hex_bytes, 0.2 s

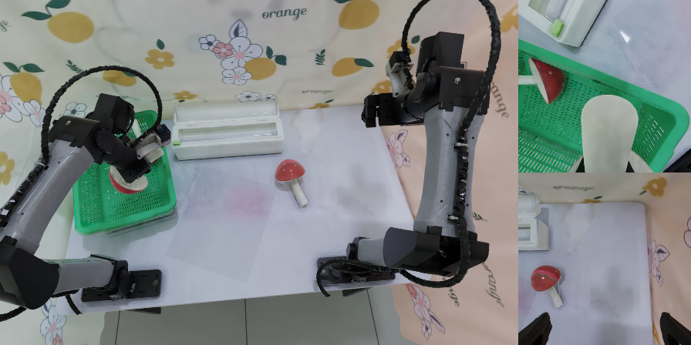R 282 557 431, -5 87 48, 100 1 8, 93. L -294 690 368, 10 97 24, 63 12 -76, 17. Camera 868, 0 89 46, 100 0 0

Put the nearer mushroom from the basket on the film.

8008008008008008000008598B88078567D56D3FFF
